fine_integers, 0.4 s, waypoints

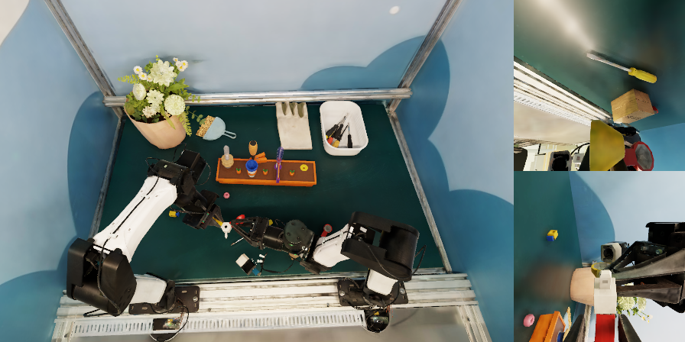R 179 88 148, 37 93 -7, 0 8 100, 28. L 186 140 156, -20 -49 -85, 86 -50 8, 11. Camera -88 44 935, 49 -2 -87, -3 -100 1
17928,8845,14779,3669,20832,19304,2824,18610,14040,15581,23850,13357,-6144,1142

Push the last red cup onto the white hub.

16328,4195,15449,5279,21374,19467,2888,18670,14194,15420,23947,13420,-6062,0
